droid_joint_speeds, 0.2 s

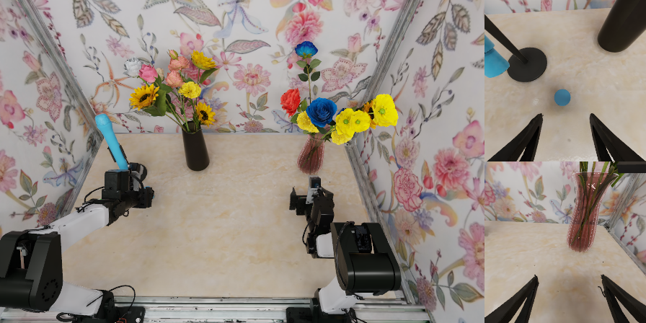R joints 0 90 18 57 0 -3, 385 -307 96, 96 -1 -27, 1 -100 5, 93. L joints -4 84 43 -5 0 0, 383 278 82, 70 -5 -72, -7 -100 0, 65. Camera -136 -82 870, 65 1 -76, 0 -100 0

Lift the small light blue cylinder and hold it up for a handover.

[0.00, 0.00, 0.00, 0.00, 0.00, 0.00, 0.00, 0.01, 0.35, 0.03, 0.30, 0.01, 0.01, 0.31]
